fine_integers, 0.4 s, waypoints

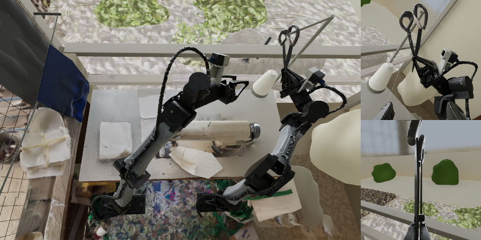R 457 -432 429, 88 42 21, 44 -90 -4, 8. L 372 -223 488, 43 -90 -4, -72 -37 59, 57. Camera 21 3 1018, 38 -5 -93, -3 -100 4
45656,-43184,42878,-17294,-3544,-21277,752,37203,-22325,48819,16692,-4218,10505,5676

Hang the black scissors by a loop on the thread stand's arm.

46612,-44779,43558,-17176,-3884,-21283,0,37289,-22421,48625,16711,-4210,10489,5762
